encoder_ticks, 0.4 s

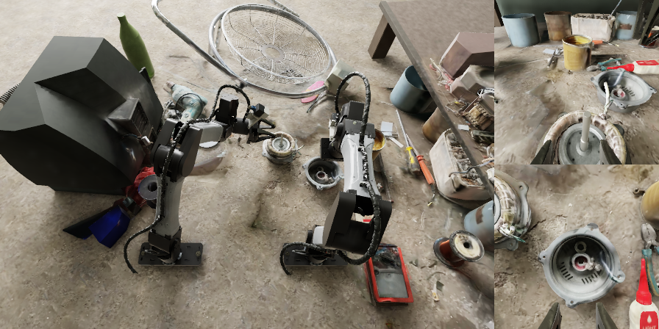R joints -13 76 64 -58 -4 -10, 283 -285 167, 34 -1 -94, -5 -100 -1, 31. L joints -22 124 78 14 65 30, 407 -103 135, -2 -97 -22, -100 2 0, 39. Camera -196 -26 920, 51 1 -86, 1 -100 -1
1896,2910,2772,1386,2003,1937,31,1795,3462,2933,2212,2791,2386,39

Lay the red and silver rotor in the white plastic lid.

1895,2910,2772,1386,2003,1937,31,1784,3470,2923,2243,2789,2366,40
